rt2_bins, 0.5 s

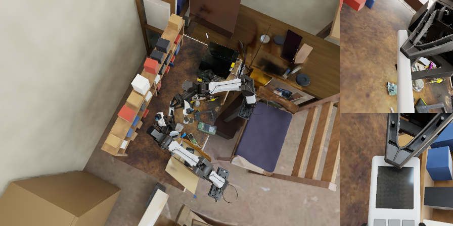R 501 -19 187, 48 76 -45, 51 18 84, 44. L 493 52 181, 8 -93 -36, -79 -28 55, 52. Camera 386 287 1325, 10 -22 -97, -91 -41 0

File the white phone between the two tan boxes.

0 128 128 128 128 128 128 255 128 127 128 128 128 128 255
